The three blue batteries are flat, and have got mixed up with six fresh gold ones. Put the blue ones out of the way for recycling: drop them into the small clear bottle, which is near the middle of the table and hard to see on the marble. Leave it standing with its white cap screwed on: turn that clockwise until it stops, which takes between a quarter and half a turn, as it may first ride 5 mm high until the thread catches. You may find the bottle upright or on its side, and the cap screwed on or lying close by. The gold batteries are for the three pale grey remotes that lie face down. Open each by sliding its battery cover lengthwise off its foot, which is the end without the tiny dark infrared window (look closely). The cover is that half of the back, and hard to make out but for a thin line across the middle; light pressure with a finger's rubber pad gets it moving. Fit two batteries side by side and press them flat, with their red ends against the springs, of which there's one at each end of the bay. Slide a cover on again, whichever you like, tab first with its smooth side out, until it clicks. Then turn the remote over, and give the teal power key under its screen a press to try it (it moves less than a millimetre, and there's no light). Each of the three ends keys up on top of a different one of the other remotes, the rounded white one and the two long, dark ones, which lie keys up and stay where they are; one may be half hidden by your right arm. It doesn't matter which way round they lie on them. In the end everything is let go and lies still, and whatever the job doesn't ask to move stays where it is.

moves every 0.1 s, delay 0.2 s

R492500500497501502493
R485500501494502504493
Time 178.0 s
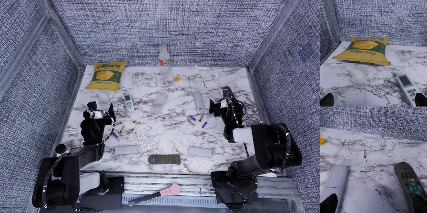C559 R577695376498531595599491505093 L423685360492518598600500508093

R465499502486504508500
R452494505480507512500
R443495505473511515500
R444505499466514516500
R447517493461516515500
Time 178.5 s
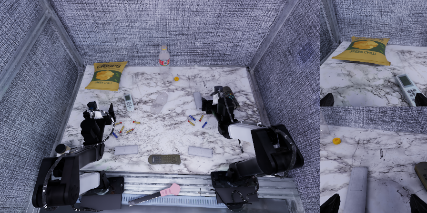C559 R559691379491542590600503509086 L423685360492518598600500508093

R448527489457517513500
R449529486456516512500
R448524485457516513500
R446519483458515514500
R442517482458513514500
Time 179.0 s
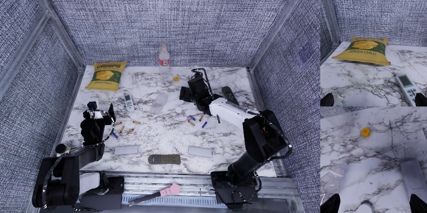C559 R531691384487572568596526491086 L423685360492518598600500508093

R440516480458512514500
R439515479458511514500
R449522476459511509500
R459529475460509504500
R481535473467507497500
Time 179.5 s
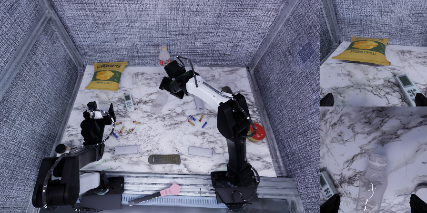C559 R506691388475588540587539469086 L423685360492518598600500508093

R497537472472505492500
R508527472480503491500
R508514479487501494500
R506507483492501496500
R504504488495500497500
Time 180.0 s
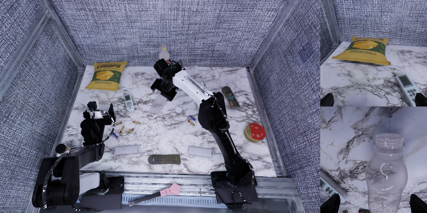C559 R497701385475596514583529453086 L423685360492518598600500508093

R503503490496500497500
R503503490496500497500
R502503491496500498500
R501502494
R500501497
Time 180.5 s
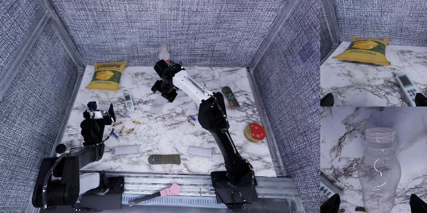C559 R498702383477597511583525451086 L423685360492518598600500508093

hold
hold
R499501501
R499502501
R500503501
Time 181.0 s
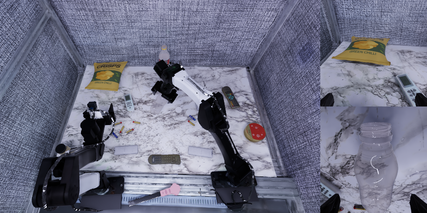C559 R498701382477597509584524451086 L423685360492518598600500508093

R500502501
hold
hold
hold
hold
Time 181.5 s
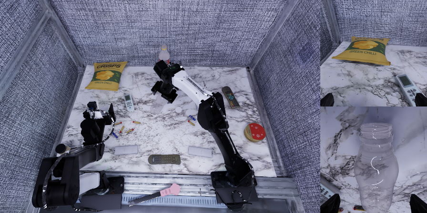C559 R498702382477597509584524451086 L423685360492518598600500508093

R499505500
R497510500
R496517499
R495525498
R493528498500500499500
R492527500
R492524502
R494523502
R497516502
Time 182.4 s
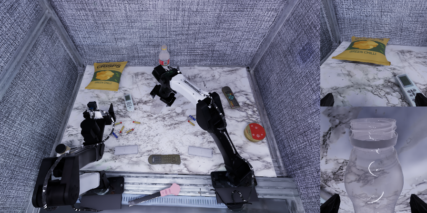C559 R496711381478597507584523451086 L423685360492518598600500508093

R499510501
R501506501
R501505501
R501505500
R502505499
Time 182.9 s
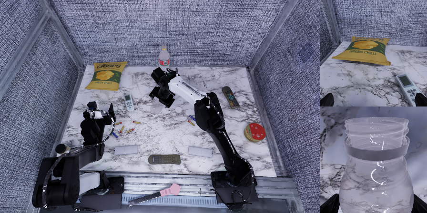C559 R494713382477597508584524451086 L423685360492518598600500508093

R502505499
R502503500
hold
R500498502
hold
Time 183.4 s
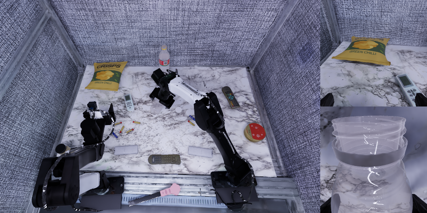C559 R495715381478597508584523451086 L423685360492518598600500508093

hold
hold
hold
hold
hold
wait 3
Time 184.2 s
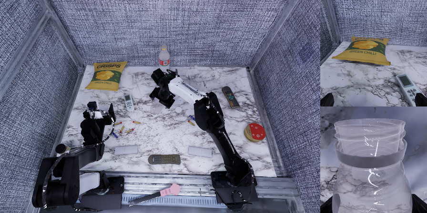C559 R495715381478597508584523451086 L423685360492518598600500508093

hold
hold
hold
R500501500500499500460
R500501499500499500460
R500501499500499500477
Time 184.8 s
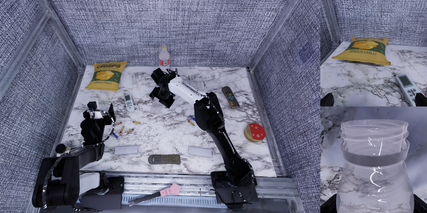C559 R495714382478597509584524451066 L423685360492518598600500508093

R500501499499500499489
R501501499499500499490
R501501499499500500490
R502502498499500499490
R502502498
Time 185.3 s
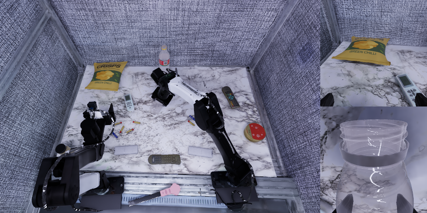C559 R494714382478597509584524451053 L423685360492518598600500508093

R502502498
R502501499
hold
hold
hold
hold
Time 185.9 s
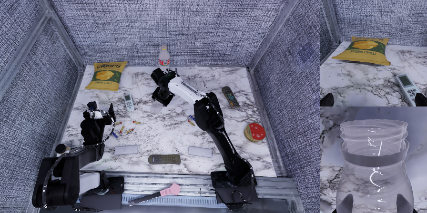C559 R494714382478597509584523451053 L423685360492518598600500508093

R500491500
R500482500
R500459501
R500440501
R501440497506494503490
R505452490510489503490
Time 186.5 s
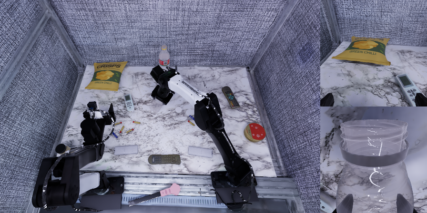C559 R494707383477597509584524451053 L423685360492518598600500508093

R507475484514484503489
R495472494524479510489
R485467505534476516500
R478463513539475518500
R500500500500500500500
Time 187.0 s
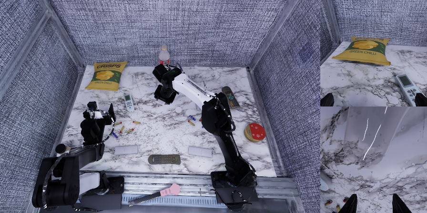C559 R498701375476596512590526465043 L423685360492518598600500508093

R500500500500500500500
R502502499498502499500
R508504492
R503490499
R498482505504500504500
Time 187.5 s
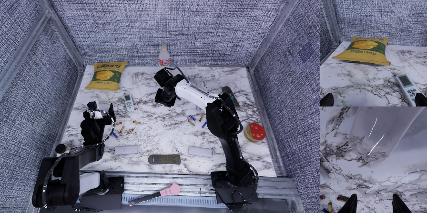C559 R498705372474595515592529475043 L423685360492518598600500508093

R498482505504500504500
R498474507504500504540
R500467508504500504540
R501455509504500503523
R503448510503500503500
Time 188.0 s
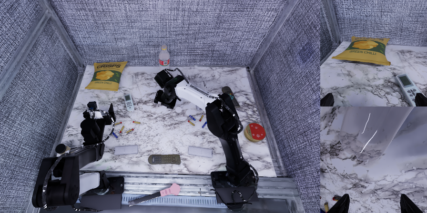C559 R498703373473595516592530476082 L423685360492518598600500508093

R509452517502505504500
R516462523500511505500
R520483529497518507500
R519497534496523510500
R516508538495525512500
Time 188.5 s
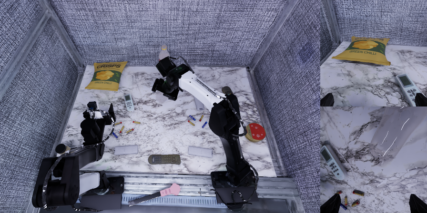C559 R500686381470592524588537470085 L423685360492518598600500508093

R511512542496526514500
R506523536493522510500
R502532529491518506500
R497533518489511502500
R496530508489506499500
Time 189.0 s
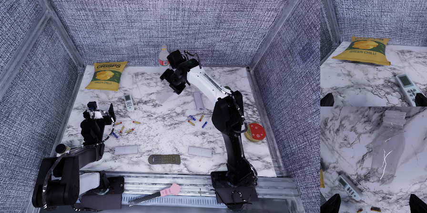C559 R508689394469590530571543444085 L423685360492518598600500508093

R498520502492503499500
R501514498494502499500
R502510497495502500500
R501509499496501500500
R500508500497501501500
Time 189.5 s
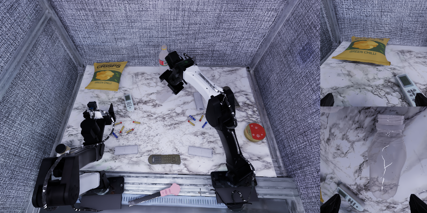C559 R506695396470592525569539439085 L423685360492518598600500508093

R500508500497501501500
R500508501
R500507501
R501505501
hold
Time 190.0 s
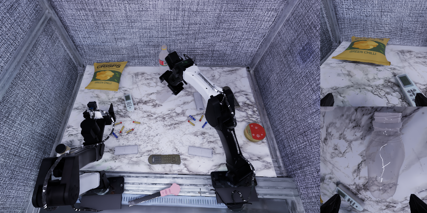C559 R506697396470593523568538437085 L423685360492518598600500508093

R500498500
R500498500
R500498500
R500498500
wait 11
R500505501500500499500
R500511501499500498500
R500520502498500498500
R499529502497500497500
R497535503497500497500
R496540504496500497500
R495539504497500497500
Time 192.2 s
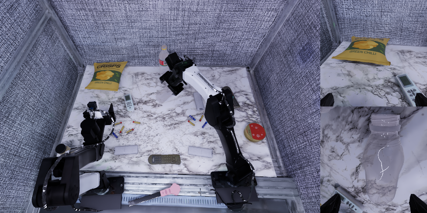C559 R506700397471593522568537436085 L423685360492518598600500508093

R493536505
R493529505
R493525506
R494518505
R495515503
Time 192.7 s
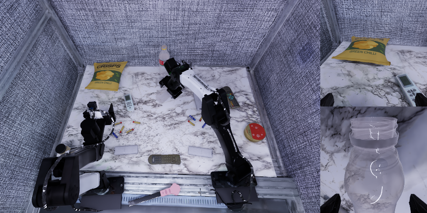C559 R506710398472594519568534435085 L423685360492518598600500508093

R496512502
R496510501
R496510501
R496511500
R497510500
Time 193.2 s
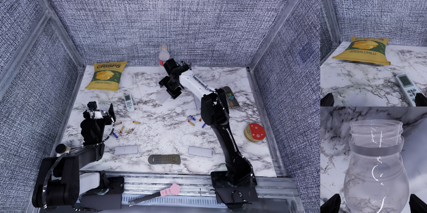C559 R505711399472594520568534435085 L423685360492518598600500508093

R498507499
R499502500
hold
R501498501
hold
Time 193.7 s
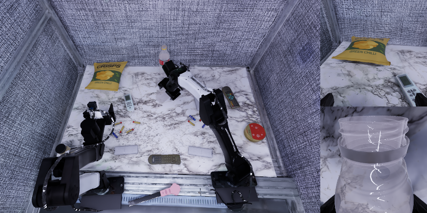C559 R504714399473594520569533435085 L423685360492518598600500508093

hold
hold
hold
R501500499500499500460
R501500499500500500460
R501500499500500500477
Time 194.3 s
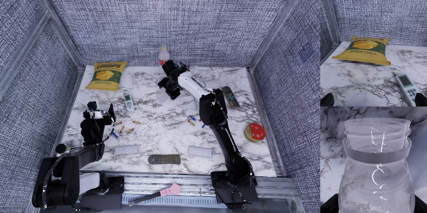C559 R504714399473594520569533435066 L423685360492518598600500508093

R501500499499500500490
R502500498499500499490
R502500498499500499490
R502500498
R502500498
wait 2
R501490499
R501480499
R501461499
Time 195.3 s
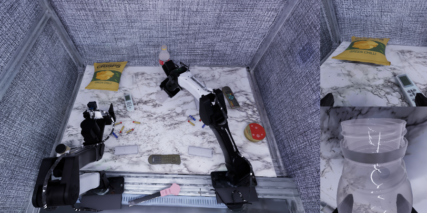C559 R504714399473594520568534435053 L423685360492518598600500508093

R499445502
R498441500504497502490
R501451493503494500490
R501478482508487498490
R496491479516480499490
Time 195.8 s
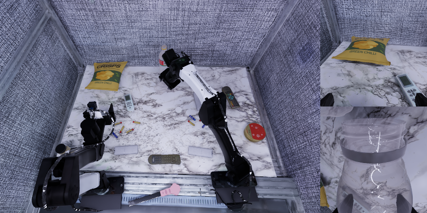C559 R503691401470592526568540438053 L423685360492518598600500508093

R490498479525475501490
R475474496539471509490
R464458514548470515490
R465457516549471514490
R468462513549472511490 L501501492497499499460
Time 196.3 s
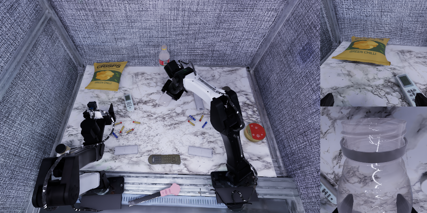C559 R505699385468590529584541464053 L423685360492518598600500508093

R469464509548473509490 L502503484495498497460
R469463506549475508490 L505509477483494491460
R469459505550476509490 L507521474471490485472
R470455504551478508490 L506533475460486481481
R470453503552479508490 L503542475453483479495
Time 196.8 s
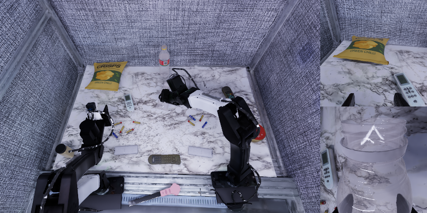C559 R500701380453572551587548512053 L426681355492524597599495510031

R471451501553481508490 L501552471448481479500
R472449498554482508490 L501553466447481479500
R473448496555485508490 L503549463448481479500
R474449495555487508490 L505541461450481479500
R476458494551490508490 L508536461451481478500
